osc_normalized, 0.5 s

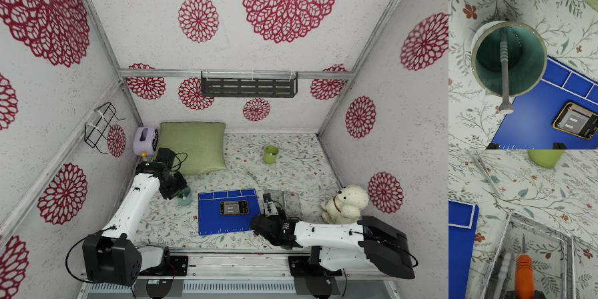R 218 -151 86, 87 -13 -48, 6 -93 36, 14. L 250 243 163, 23 -22 -95, 54 -78 32, 39. Camera -132 71 868, 66 -1 -75, 0 -100 2

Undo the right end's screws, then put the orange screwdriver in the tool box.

[-0.002, -0.003, -0.006, 0.002, -0.007, -0.004, 1.00, 0.002, -0.001, 0.002, 0.004, 0.001, -0.002, 0.16]
